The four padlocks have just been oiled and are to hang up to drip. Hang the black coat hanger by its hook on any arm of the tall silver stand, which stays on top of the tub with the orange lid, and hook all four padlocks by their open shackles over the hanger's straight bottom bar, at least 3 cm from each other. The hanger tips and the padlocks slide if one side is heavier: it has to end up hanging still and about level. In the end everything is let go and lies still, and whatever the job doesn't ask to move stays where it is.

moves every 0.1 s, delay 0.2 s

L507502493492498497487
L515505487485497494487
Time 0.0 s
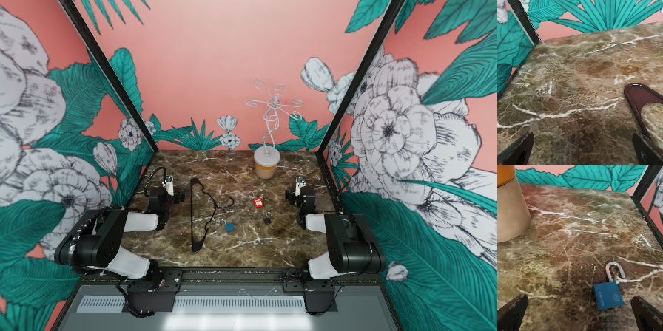C551 R565688362510550586599491493096 L401688363481545587597520511096

L520503482480495492480
L521498483478493492486
L518504478475491492480
L517510472472490492487
L516513468470490492480
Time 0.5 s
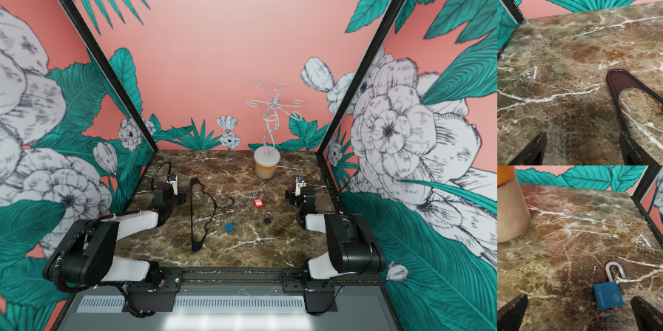C551 R565688362510550586599491493096 L408689359485561578599514508067

L516510467470490493487
L515509468471490493484
L516512467470491493490
L516518467469492492493
L515518468469492492500
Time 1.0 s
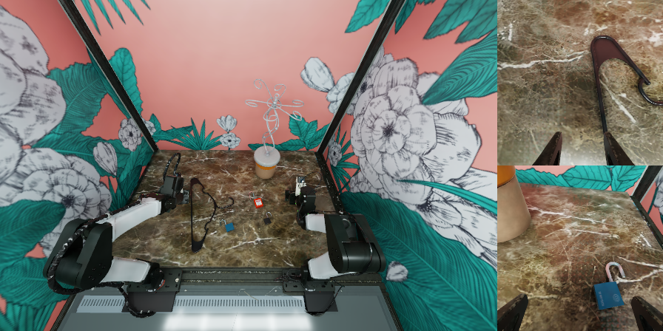C551 R565688362510550586599491493096 L417691352487584553599506513038

L510513474477494494500
L510510476479495494500
L510508478480495495500
L511507482481496495500
L508505485486497497500
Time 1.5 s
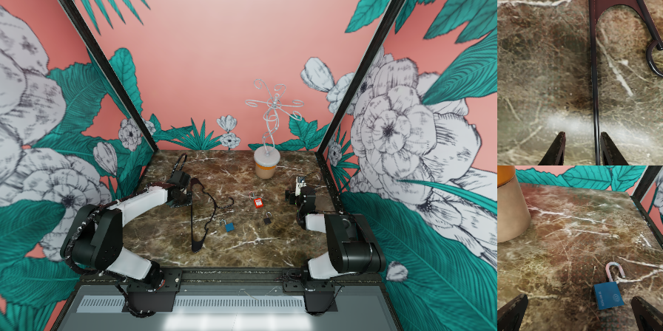C551 R565688362510550586599491493096 L421696344493596526598502519034

L507504484487497497500
L507503485487497497500
L508503487487498497500
L507504486486498497500
L507504484486498497500
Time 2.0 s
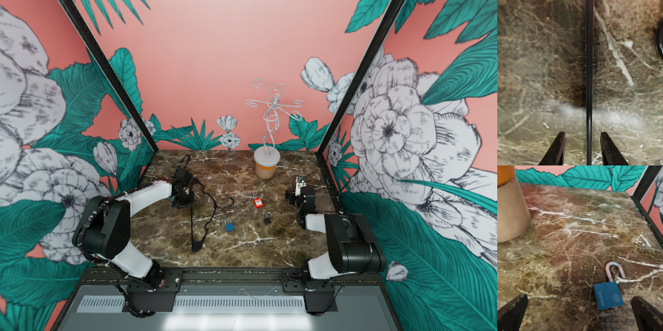C551 R565688362510550586599491493096 L424698342497599512597500523034

L505502486488498498500
L503500488491498499500
L501498490493498500500
L500498491495499501500
L499498492495499501500
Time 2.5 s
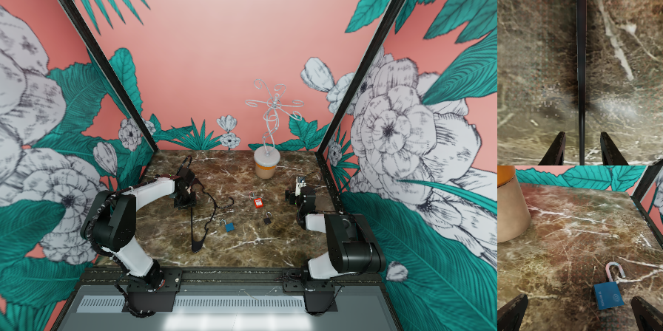C551 R565688362510550586599491493096 L427700340501600503597498524034

L499498492495499501500
L499498493496499501500
L500499495497500501500
L500500496
hold
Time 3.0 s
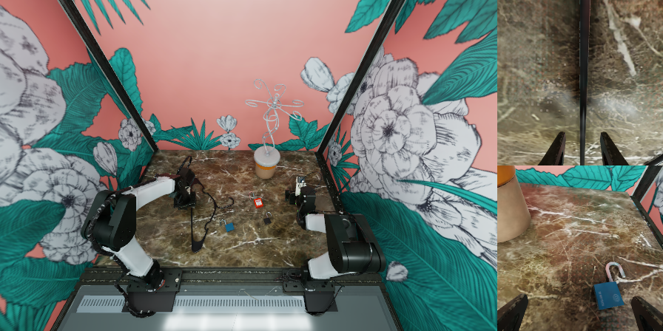C551 R565688362510550586599491493096 L426699339501600500597499525034

hold
hold
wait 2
L500510503
L501519504
L501518503
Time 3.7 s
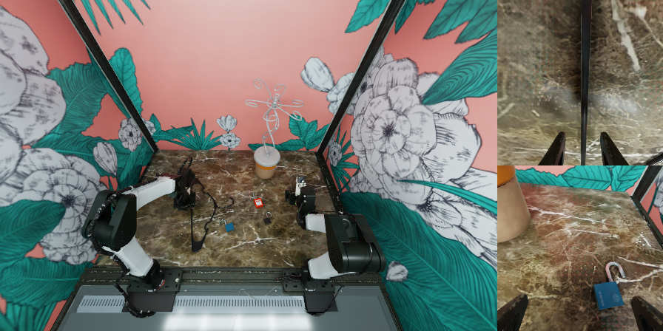C551 R565688362510550586599491493096 L427699338500600498597500525034

L500513502
L500507499
L499505498
L498505496
L498505496
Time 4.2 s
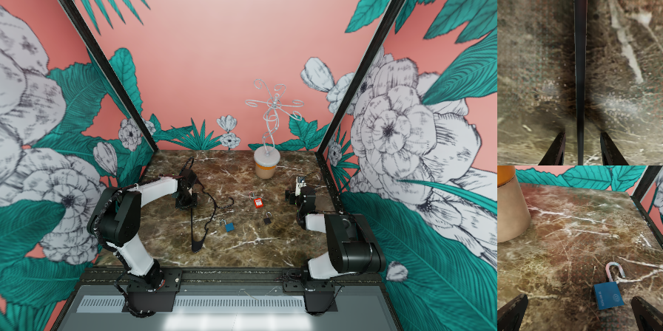C551 R565688362510550586599491493096 L427703339501600498597500525034

L498504496
L499502498
L499502498500500500466
L499502498500501500466
L499502498500501500488
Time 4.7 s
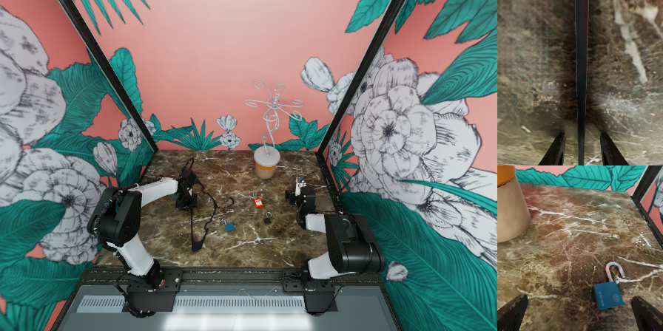C551 R565688362510550586599491493096 L427704339501600498597500525023

L499502498500501500494
L499502498500501500494
L499502498500501500494
L500485498500500500494
L501468497500500499494
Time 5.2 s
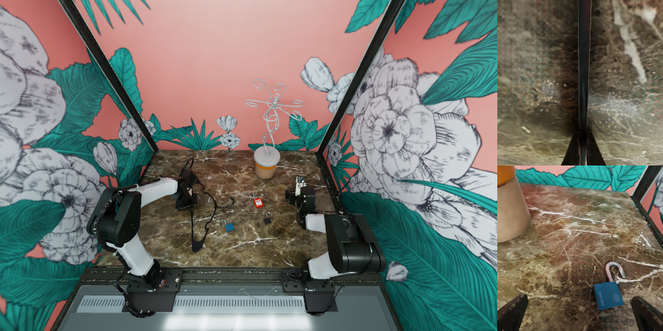C551 R565688362510550586599491493096 L427704339501600499597500524006

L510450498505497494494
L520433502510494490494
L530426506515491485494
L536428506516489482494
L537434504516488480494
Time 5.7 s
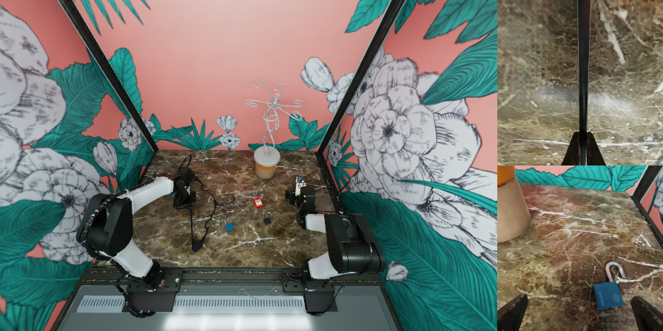C551 R565688362510550586599491493096 L429693338505600503596495527006

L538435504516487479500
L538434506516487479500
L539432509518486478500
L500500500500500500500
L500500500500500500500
